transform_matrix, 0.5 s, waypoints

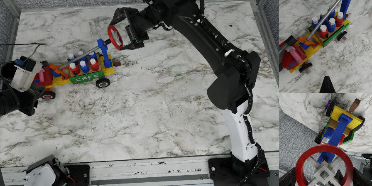R 414 83 218, 3 76 -65, -84 -33 -43, 84. L 239 313 212, 58 -34 -74, -50 -86 0, 0. Camera -24 27 790, 38 -1 -93, -5 -100 -1
right matrix: 0.546 -0.837 0.030 0.414 -0.554 -0.334 0.763 0.083 -0.629 -0.433 -0.646 0.218; gripper: 0.084
left matrix: 0.643 -0.504 0.577 0.239 -0.373 -0.864 -0.339 0.313 0.669 0.003 -0.743 0.212; gripper: 0.000

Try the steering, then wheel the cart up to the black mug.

right matrix: 0.416 -0.909 -0.009 0.407 -0.606 -0.284 0.743 0.086 -0.678 -0.304 -0.669 0.217; gripper: 0.082
left matrix: 0.645 -0.504 0.575 0.239 -0.374 -0.864 -0.338 0.313 0.667 0.003 -0.745 0.212
